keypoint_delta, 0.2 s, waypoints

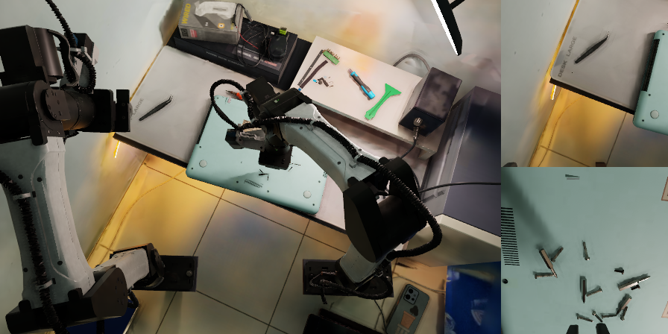R 68 807 283, 1 100 0, 21 0 98, 11. L -257 578 291, 2 89 46, 100 0 -3, 94. Camera 892, 1 95 30, 100 -1 0

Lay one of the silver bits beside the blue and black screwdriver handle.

R500500500501500505499500496
